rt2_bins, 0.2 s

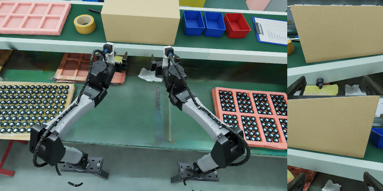R 454 -71 396, 97 24 0, 24 -97 2, 92. L 452 148 401, 98 -18 3, -18 -98 -1, 92. Camera -115 0 977, 51 1 -86, 6 -100 3

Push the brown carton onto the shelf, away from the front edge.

0 128 128 128 128 128 128 0 128 128 128 128 128 128 0
